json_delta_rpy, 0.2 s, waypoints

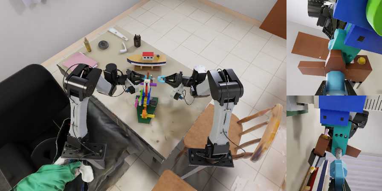R 388 -88 104, 12 99 -6, -10 7 99, 10. L 393 36 103, 20 -98 -8, -31 1 -95, 24. Camera -189 0 857, 53 3 -85, 5 -100 -1

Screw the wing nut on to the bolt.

{"right": {"position": {"x": 0.0, "y": 8.2, "z": 0.8}, "rotation": {"roll": 0.0, "pitch": -0.1, "yaw": 0.6}, "grip": 0.00}, "left": {"position": {"x": -0.1, "y": -0.6, "z": 0.4}, "rotation": {"roll": -0.1, "pitch": 0.0, "yaw": 0.3}, "grip": 0.00}}
